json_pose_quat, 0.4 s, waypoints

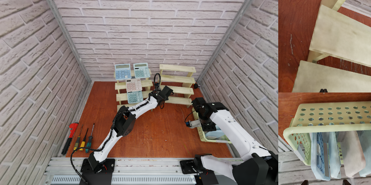R 194 -378 164, 0 -54 -84, 100 -7 5, 36. L 468 -124 115, 71 -21 -67, 7 -93 37, 0. Camera -48 60 799, 63 0 -78, 0 -100 1
{"right": {"position": [0.194, -0.378, 0.164], "rotation": [0.210, 0.705, 0.650, -0.191], "gripper": 0.036}, "left": {"position": [0.468, -0.124, 0.115], "rotation": [0.161, 0.909, 0.106, 0.370], "gripper": 0.000}}

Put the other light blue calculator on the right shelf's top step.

{"right": {"position": [0.182, -0.382, 0.169], "rotation": [0.204, 0.702, 0.648, -0.214]}, "left": {"position": [0.469, -0.123, 0.115], "rotation": [0.157, 0.908, 0.108, 0.374]}}
